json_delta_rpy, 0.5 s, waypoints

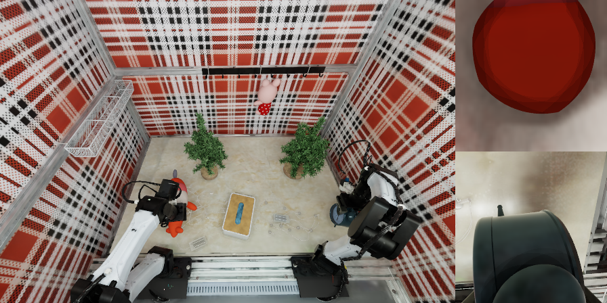R 181 -456 115, -15 0 -99, -10 -100 1, 62. L 181 276 108, 27 0 -96, 9 -100 2, 64. Camera -121 55 879, 65 0 -76, -1 -100 0

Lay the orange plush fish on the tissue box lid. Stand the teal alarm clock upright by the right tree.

{"right": {"position": {"x": 50.8, "y": 30.5, "z": 7.0}, "rotation": {"roll": -0.2, "pitch": -1.4, "yaw": -21.3}, "grip": 0.65}, "left": {"position": {"x": -61.9, "y": -86.6, "z": 29.3}, "rotation": {"roll": -2.0, "pitch": 1.5, "yaw": -34.8}, "grip": 0.68}}
